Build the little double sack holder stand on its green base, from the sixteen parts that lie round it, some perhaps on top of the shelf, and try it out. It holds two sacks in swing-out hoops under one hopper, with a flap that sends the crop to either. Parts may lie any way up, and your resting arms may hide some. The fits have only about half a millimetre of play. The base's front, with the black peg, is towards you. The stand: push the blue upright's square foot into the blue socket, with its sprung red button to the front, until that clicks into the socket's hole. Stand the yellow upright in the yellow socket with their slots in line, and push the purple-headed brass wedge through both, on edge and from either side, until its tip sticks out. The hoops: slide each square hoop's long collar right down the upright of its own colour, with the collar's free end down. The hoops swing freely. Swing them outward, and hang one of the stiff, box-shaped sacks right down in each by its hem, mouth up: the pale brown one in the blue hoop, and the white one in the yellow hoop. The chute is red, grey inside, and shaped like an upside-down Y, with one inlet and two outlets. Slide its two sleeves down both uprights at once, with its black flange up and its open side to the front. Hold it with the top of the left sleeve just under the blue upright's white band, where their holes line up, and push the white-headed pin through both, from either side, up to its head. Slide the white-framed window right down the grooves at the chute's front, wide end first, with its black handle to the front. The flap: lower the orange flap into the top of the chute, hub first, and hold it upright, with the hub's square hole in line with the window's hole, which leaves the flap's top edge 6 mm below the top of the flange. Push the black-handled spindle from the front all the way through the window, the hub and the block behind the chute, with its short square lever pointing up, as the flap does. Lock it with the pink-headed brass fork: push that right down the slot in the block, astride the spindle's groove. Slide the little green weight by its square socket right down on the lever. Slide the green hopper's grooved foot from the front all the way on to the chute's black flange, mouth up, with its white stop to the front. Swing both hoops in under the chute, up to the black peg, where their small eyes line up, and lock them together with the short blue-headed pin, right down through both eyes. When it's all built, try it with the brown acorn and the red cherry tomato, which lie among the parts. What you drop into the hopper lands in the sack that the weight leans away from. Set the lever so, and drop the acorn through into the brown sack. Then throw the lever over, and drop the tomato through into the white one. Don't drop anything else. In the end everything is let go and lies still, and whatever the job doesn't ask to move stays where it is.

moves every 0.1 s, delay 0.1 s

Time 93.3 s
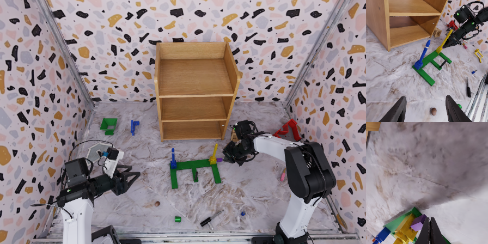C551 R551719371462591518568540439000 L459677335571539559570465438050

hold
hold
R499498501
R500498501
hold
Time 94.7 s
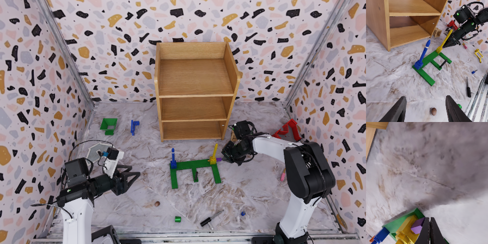C551 R550719372462590520570542443000 L459677335571539559570465438050

R486492503500499506500
R484491503500499506500
R482490503500499507500
R479489502500498509500
R478489502500498509500
R478489502500497509500
R478489502500497509500
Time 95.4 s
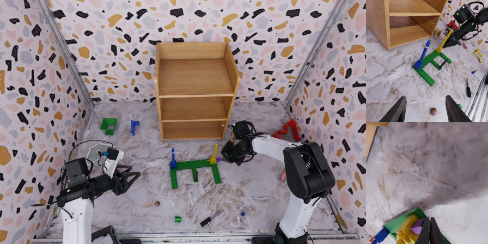C551 R549719371462591519570542442000 L459677335571539559570465438050

R477488502500497509500
R486494500499498506500
R495500497499498502500
R500501499499500501500
R505502500499501500500
R505502500
R505502499
R503502499
R503502499
R503502499
R503502500
R503502500
R501501500
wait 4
R500492496499500501500 L497498505502502504535
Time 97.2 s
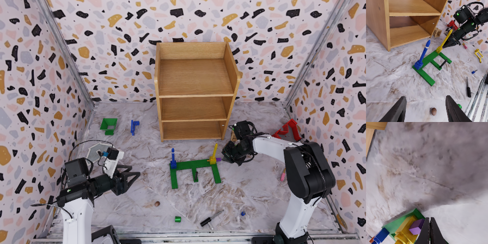C551 R550720371462591519570542442000 L459677335571539559570465438050

R501484494498499502500 L495495510503505508535
R507472489502492505500 L489485524506507513518
R513459487507485507500 L483477535507509516500
R519445482517476511540 L478476548509512518500
R522442474523469513540 L475478554509514520500
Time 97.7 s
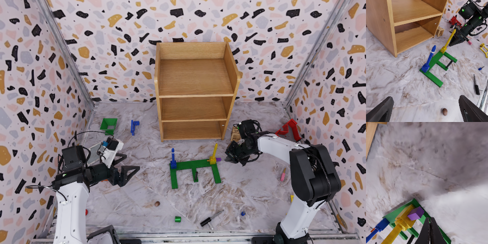C551 R553714369457589518572545447006 L455672344570543556569477432084

R523445464529465512537 L474488560509517520500
R522447461533463512511 L475494563510519521500
R518450459539464510506 L476506564510520520500
R514451459543465509500 L477516563509521520500
R509455458546468506500 L478530560508522518500
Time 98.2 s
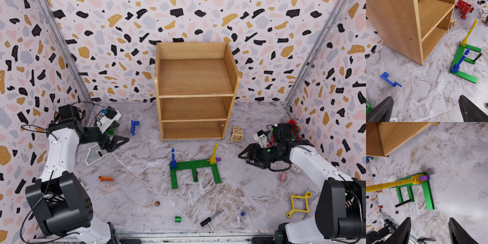C551 R566694357438573529575566493049 L444667373569553549556502417084

R506456459549470505500 L480538558507523518500
R503461462549474502500 L483549551507524516500
R501465464549478500500 L486556546507525516500
R499473470543483497500 L491562536506524513500
R500479474538487495500 L493565531506524512500
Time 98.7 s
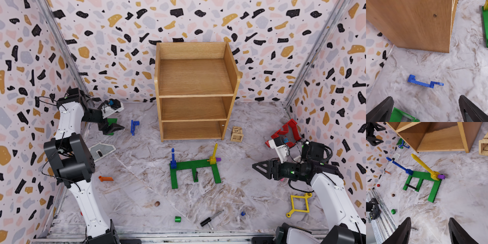C551 R572681342427551546569554548049 L434683401568562539529525408084

R500487482525492496500 L495560521504519508500
R500494488515496498500 L496553515503515506500
R498497492507497500500 L498539505499510503500
R496497495504497502500 L500527501497506501500
R496495496503498502500 L502516496496503500500
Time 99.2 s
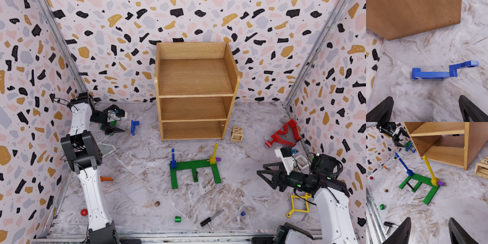C551 R574679338427543554568535564049 L431704413568567531508536407084

R496495497502498503500 L504511492494502499500
R496496497501498503500 L504509491494501498500
R496496497501498503500 L504508492494501498500
R497496497 L504509492494501498500
R498497498 L504508492494500498500
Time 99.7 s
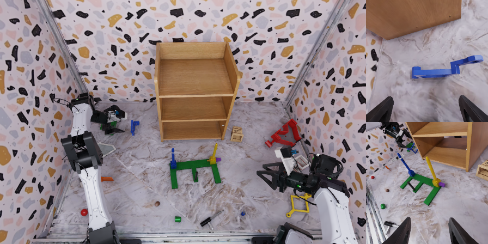C551 R574678337426541553567535566049 L431705413568567531505537407084

R499498499 L504508493494500498500
L503506495496500499500
L502505496497500499500
L501503498
hold
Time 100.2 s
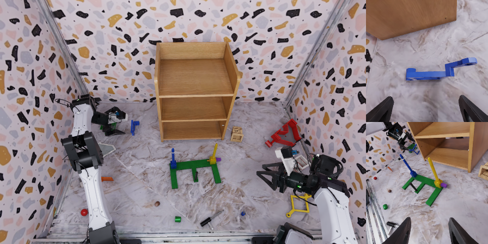C551 R573678336425540553566536566049 L432707411569567528505533406084

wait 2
L499498501
L499498502
L499498502
L501502507502498500500
L503506512503497500500
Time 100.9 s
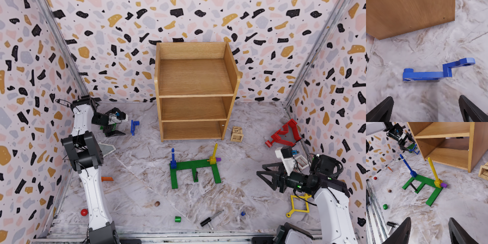C551 R573678336425540553566536566049 L432708411569567527506532405084

L509512513502497500500
L514513513503498500500
L516509511504500501500
L515503511505501501500
L511495510505501501500
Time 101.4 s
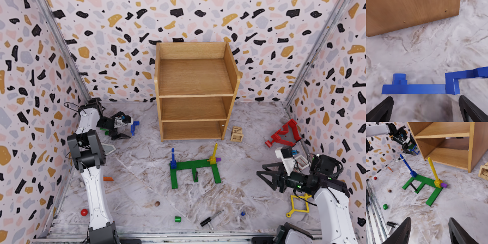C551 R573678336425540553566536566049 L437717412570567525507529405084

L509493507503501501500
L505493504
L502493503
L500493503
L499493503
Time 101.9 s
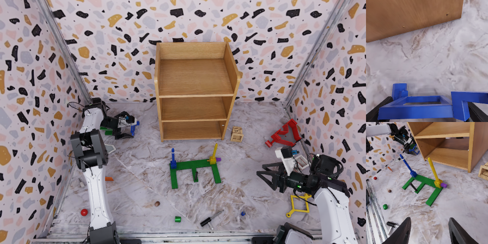C551 R573678336425540553566536566049 L440717413570567525505531405084

L499493503
L499493503
L499493503
L499493503
L499493503
L499494503
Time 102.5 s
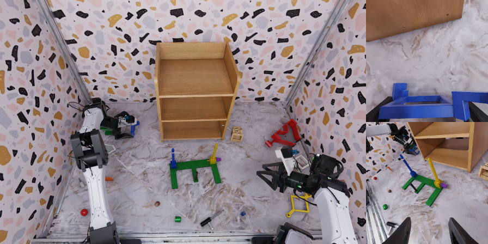C551 R573677337425540553566536566049 L440717413570567525505530405084

L499495502502500500466
L500496501501500500466
L500497500501500500482
L500498500501500500490
L500498500501500500490
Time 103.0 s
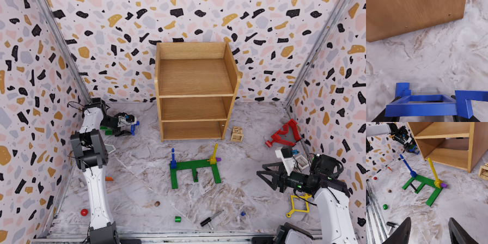C551 R573677337425540553566536566049 L440716414569567526505531405062

L500498500501500500490
L500498500
hold
hold
hold
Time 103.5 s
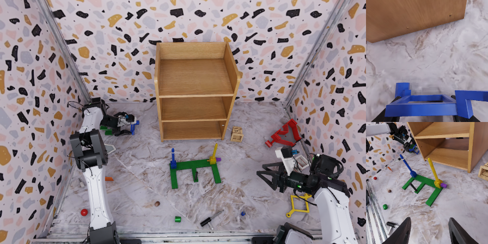C551 R573677337425540553566536566049 L440716414569567527505533406062

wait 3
L501493498498500499490
L502487496497500498490
L496478496499500500490
L491474496500500502490
L481474497503499510490
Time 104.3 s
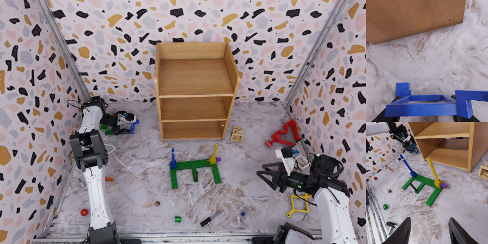C551 R573677337425540553566536566049 L440712414569567526505532405062

L473473498506499519490
L457467495508497530490
L445463492510496538490
L435459486510494544490
L429456482510492547490
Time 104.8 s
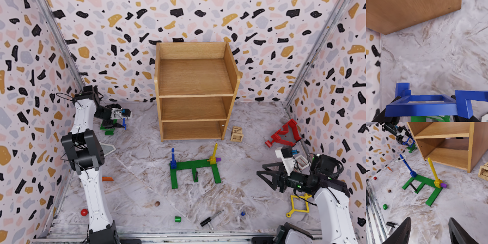C551 R573677337425540553566536566049 L430698411548581534498540408062

L433453478508491547490
L437451476508491546490
L455457475505493540490
L470464473502494535490
L499478476498498528490
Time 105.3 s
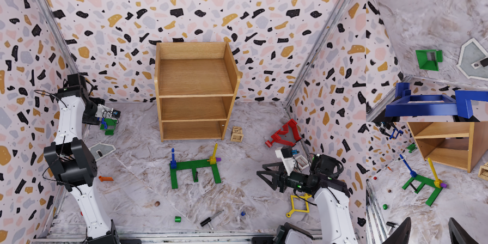C551 R573677337425540553566536566049 L411677399500589545484545412062

L526490478494502522490
L550499482493508519490
L560504482493511518490
L562505478493512518490
L562504476494513519490
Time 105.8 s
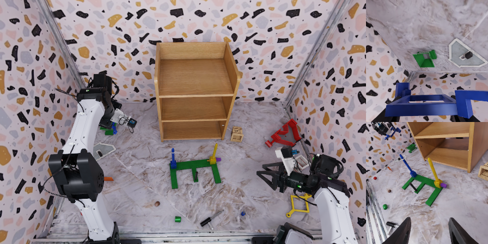C551 R573677337425540553566536566049 L431672390484589542463534414062

L558501471496514520490
L556501467498515521490
L552500462500516523490
L550497460502516524490
L546495457505517525490
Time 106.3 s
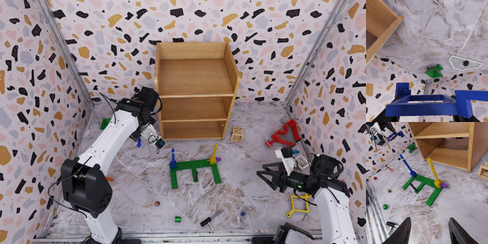C551 R573677337425540553566536566049 L461673376478587544434520428062

L542494455507518526490
L537493457511518524490
L535492461514518520490
L527498472514515514490
L522505481513511509490
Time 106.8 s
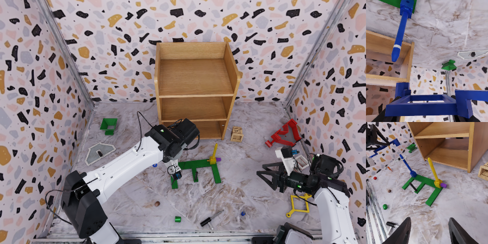C551 R573677337425540553566536566049 L483672354475577559411506455062

L512511491508506507490
L505515496504502506490
L501509502503500505490
L499505504504499504490
L499500506504498503490
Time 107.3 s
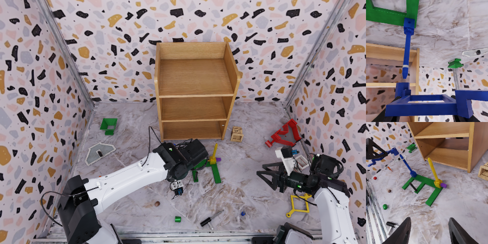C551 R573677337425540553566536566049 L487677348477574563407501464062

L499499507504498503490
L499498507504499503490
L499499506504499503490
L500499506503499503490
L500501504502499503490
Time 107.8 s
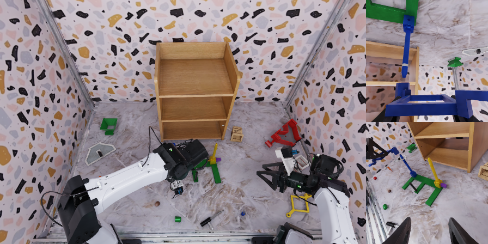C551 R573677337425540553566536566049 L487677348476572565407502463062

L501502503
L501502502
hold
hold
hold
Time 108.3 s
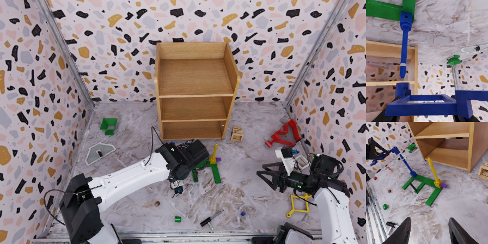C551 R573677337425540553566536566049 L486677349473570566407500463062

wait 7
L499501501
L498502502500499499490
L499504503
L501506503500500498490
L500507501
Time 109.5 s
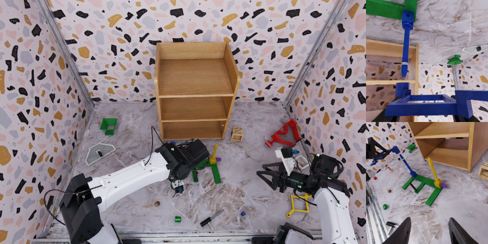C551 R573677337425540553566536566049 L487677350474570566407501463062

L498509500498500500490
L496509499
L496509498
L496509498
L496509498
L496509499
L496509498
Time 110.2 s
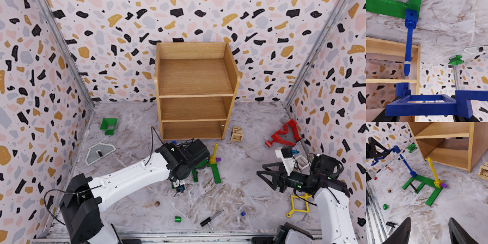C551 R573677337425540553566536566049 L488677350475570567407503463062

L497509499
L499507500499500500490
L501507501
L501508501
L502512501
